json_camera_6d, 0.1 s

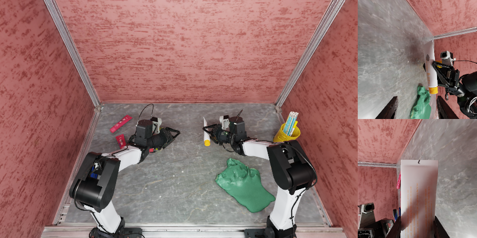R 140 63 970, -72 -16 67, 46 62 63, 35. L -17 80 910, 76 -14 63, 47 -55 -69, 49. Camera 898, 1 -64 -77
{"right": {"position": [0.140, 0.063, 0.970], "rotation": [0.520, -0.767, 0.377, 0.458, 0.622, 0.635], "gripper": 0.035}, "left": {"position": [-0.017, 0.080, 0.910], "rotation": [-0.448, -0.821, 0.355, 0.469, -0.553, -0.688], "gripper": 0.049}}

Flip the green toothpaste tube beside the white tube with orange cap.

{"right": {"position": [0.174, 0.054, 0.963], "rotation": [0.459, -0.844, 0.276, 0.615, 0.527, 0.586], "gripper": 0.000}, "left": {"position": [-0.038, 0.093, 0.926], "rotation": [-0.399, -0.863, 0.311, 0.634, -0.505, -0.586], "gripper": 0.050}}
